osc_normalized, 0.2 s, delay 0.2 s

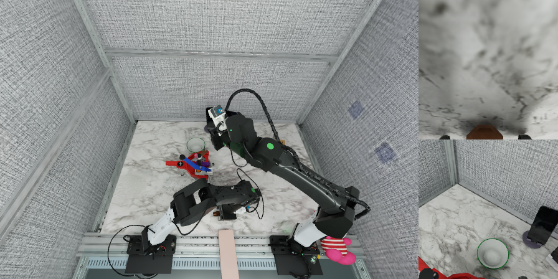R 339 57 390, 77 51 -38, 58 -81 9, 23. L 130 12 16, -4 39 -92, -99 -11 0, 48. Camera -100 82 882, 62 -2 -79, 0 -100 2

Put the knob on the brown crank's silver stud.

[0.000, 0.000, 0.000, 0.000, 0.000, 0.000, 0.52, 0.000, 0.000, 0.000, 0.000, 0.000, 0.000, 1.00]
